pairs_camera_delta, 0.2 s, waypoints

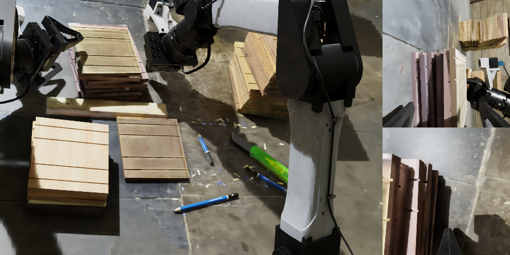R -81 -120 1053, -54 31 78, 81 -4 58, 0. L -228 -137 963, 56 -18 81, 59 -60 -54, 80. Camera 738, 28 -64 -72

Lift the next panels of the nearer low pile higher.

R: position x=-2 y=-18 z=-9 rotation rx=+2.1 ry=-0.5 rz=+2.0 | L: position x=+0 y=+6 z=+3 rotation rx=-1.9 ry=+0.0 rz=-0.4 grip=+1
